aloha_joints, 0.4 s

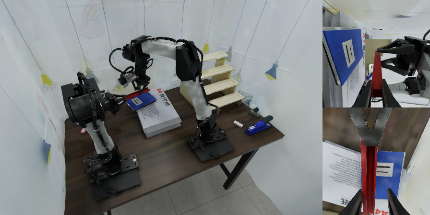R joints 34 118 114 -83 -13 -76, 313 31 162, -9 21 -97, 93 36 -1, 39. L joints 9 83 21 40 78 -69, 280 110 157, 35 -93 -8, 5 -7 100, 17. Camera -376 142 678, 69 -24 -68, -34 -94 -1
[0.165, 1.455, 0.360, 0.704, 1.360, -1.208, 0.18, 0.595, 2.060, 1.989, -1.448, -0.223, -1.329, 0.42]

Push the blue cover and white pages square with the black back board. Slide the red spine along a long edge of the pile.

[0.164, 1.459, 0.346, 0.770, 1.353, -0.809, 0.00, 0.596, 2.091, 2.142, -1.571, -0.224, -1.329, 0.43]
